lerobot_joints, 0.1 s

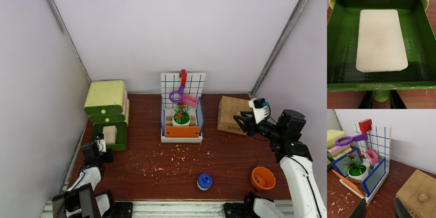R joints -14 55 51 -19 -44 -15, 318 -260 303, 78 53 -33, 54 -84 -6, 38. L joints 21 64 14 7 12 10, 275 371 53, 73 6 -69, 9 -100 1, 23. Camera -117 54 883, 63 2 -78, 1 -100 -1
{"right_j1.pos": -13.9, "right_j2.pos": 55.2, "right_j3.pos": 51.2, "right_j4.pos": -18.9, "right_j5.pos": -44.1, "right_j6.pos": -15.0, "right_grip.pos": 43, "left_j1.pos": 21.0, "left_j2.pos": 64.2, "left_j3.pos": 14.4, "left_j4.pos": 6.6, "left_j5.pos": 11.6, "left_j6.pos": 9.8, "left_grip.pos": 26}

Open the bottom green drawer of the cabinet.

{"right_j1.pos": -14.7, "right_j2.pos": 51.5, "right_j3.pos": 46.4, "right_j4.pos": -12.3, "right_j5.pos": -47.7, "right_j6.pos": -13.5, "right_grip.pos": 43, "left_j1.pos": 20.8, "left_j2.pos": 64.0, "left_j3.pos": 14.2, "left_j4.pos": 5.3, "left_j5.pos": 10.8, "left_j6.pos": 10.3, "left_grip.pos": 14}
